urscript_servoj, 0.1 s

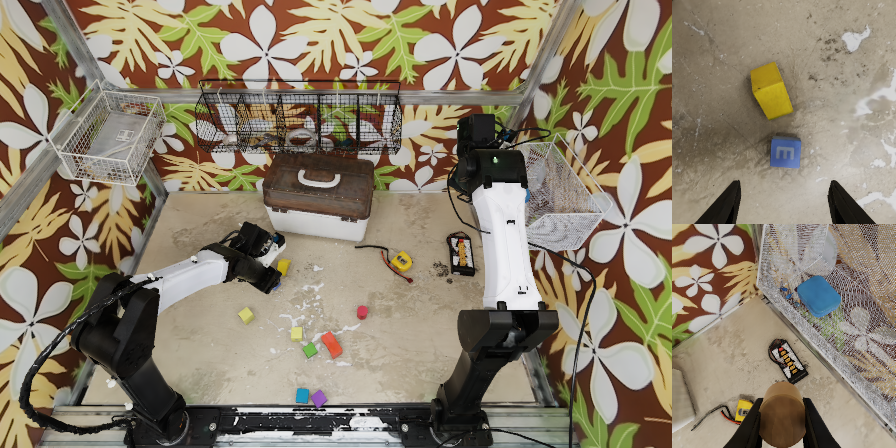R joints -1 103 128 -77 28 31, 417 -382 365, 52 -46 -72, -65 -76 1, 28. L joints -26 101 64 -29 2 9, 357 132 70, 34 -19 -92, -56 -83 -3, 58. Camera -108 -60 898, 62 0 -78, 0 -100 0
servoj([-0.0093, 1.7962, 2.2307, -1.3409, 0.4906, 0.5331]) # right
rq_move(180) # right
servoj([-0.4494, 1.7553, 1.1110, -0.5112, 0.0286, 0.1540]) # left
rq_move(101) # left

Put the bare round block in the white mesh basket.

servoj([-0.0369, 1.8054, 2.2672, -1.3488, 0.4716, 0.5062]) # right
rq_move(255) # right
servoj([-0.4398, 1.7848, 1.1466, -0.5638, 0.0623, 0.1781]) # left
